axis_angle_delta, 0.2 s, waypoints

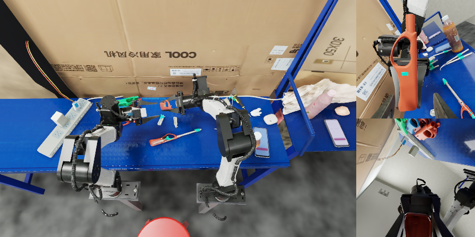R 333 30 178, -9 97 -22, -81 -20 -55, 33. L 289 60 214, 22 -98 -2, -82 -18 -54, 50. Camera -155 -32 951, 48 0 -88, 3 -100 2

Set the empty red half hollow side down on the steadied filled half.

right position: 0.0 0.0 -0.2; rotation: -0.41 0.31 0.86 0.6; gripper: 2.7
left position: 0.8 -0.5 0.0; rotation: -0.57 0.05 0.82 1.8; gripper: 5.0
